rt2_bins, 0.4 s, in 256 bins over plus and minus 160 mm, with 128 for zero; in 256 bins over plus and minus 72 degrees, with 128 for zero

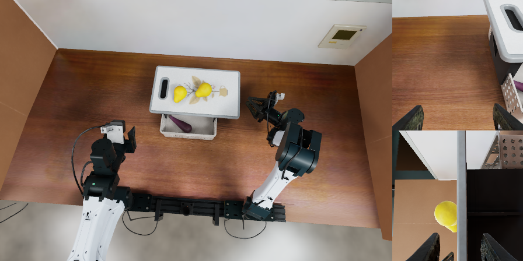R 430 -227 155, 54 84 1, -1 2 -100, 35. L 256 251 196, 90 1 -44, 1 -100 0, 56. Camera 6 -33 945, 33 2 -94, 7 -100 0

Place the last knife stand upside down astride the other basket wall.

1 128 128 128 128 128 128 159 128 128 128 128 128 128 99
